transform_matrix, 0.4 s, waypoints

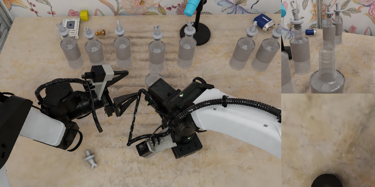R 240 -66 33, 3 1 -100, 92 38 3, 45. L 373 64 132, 45 -89 0, -89 -45 0, 74. Camera -8 0 705, 52 5 -85, 3 -100 -4
right matrix: -0.384 0.923 0.027 0.240 0.924 0.383 0.010 -0.066 -0.001 0.029 -1.000 0.033; gripper: 0.045
left matrix: -0.006 -0.894 0.448 0.373 0.002 -0.448 -0.894 0.064 1.000 -0.005 0.004 0.132; gripper: 0.074

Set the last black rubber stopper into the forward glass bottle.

right matrix: -0.384 0.923 0.004 0.236 0.923 0.384 -0.006 -0.070 -0.007 0.002 -1.000 0.022; gripper: 0.007
left matrix: -0.001 -0.898 0.440 0.372 -0.004 -0.440 -0.898 0.064 1.000 -0.003 -0.003 0.132; gripper: 0.075
